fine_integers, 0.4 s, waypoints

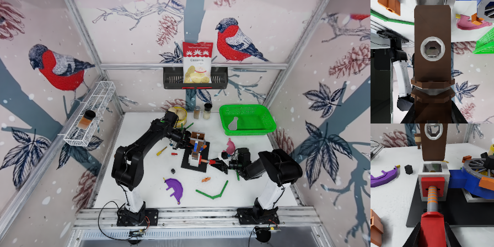R 273 -105 56, 23 94 -26, 97 -24 1, 28. L 304 15 217, -21 -88 -42, 97 -23 0, 36. Camera -127 74 901, 65 -1 -76, -1 -100 1
27345,-10536,5604,-15959,-12550,-12334,2773,30369,1532,21726,17272,13672,-10979,3591

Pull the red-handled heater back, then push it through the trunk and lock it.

27530,-10518,5704,-15912,-12626,-12404,0,30257,1448,20203,17235,13507,-11204,0
